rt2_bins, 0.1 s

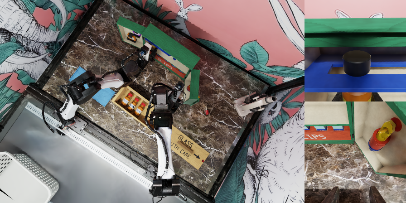R 389 -116 203, 64 -5 -77, -8 -100 -1, 37. L 563 98 173, 100 -7 5, -7 -100 0, 31. Camera 203 -116 1229, 10 7 -99, 53 -85 0

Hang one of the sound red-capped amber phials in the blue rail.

0 128 128 128 128 128 128 150 128 125 129 128 128 128 189
